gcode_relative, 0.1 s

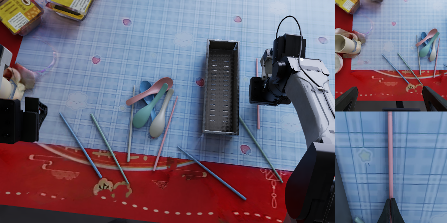R 453 -228 22, 14 3 -99, 3 -100 -2, 3. L 270 279 306, 47 1 -88, 0 -100 -2, 92. Camera 153 -3 754, 30 4 -95, 11 -99 -1

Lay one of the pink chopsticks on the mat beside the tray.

T1 G91 G1 X0.0 Y0.0 Z0.0 A-0.2 B0.1 C0.0 S15.8
